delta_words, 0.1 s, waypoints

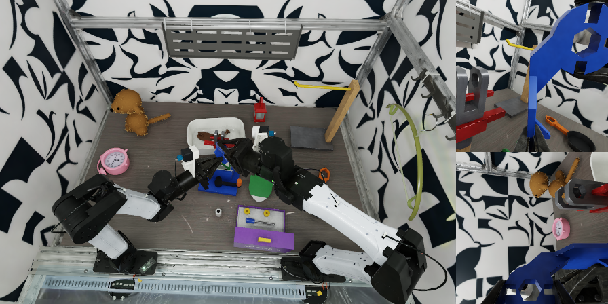R -10 606 428, -76 25 60, 27 96 -6, 39. L -29 687 442, 83 -21 52, 49 -19 -85, 5. Camera 925, 0 82 57, 100 0 0

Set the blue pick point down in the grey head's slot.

R near 1 tipaway 0 close 39 L right 0 tipaway 0 close 5
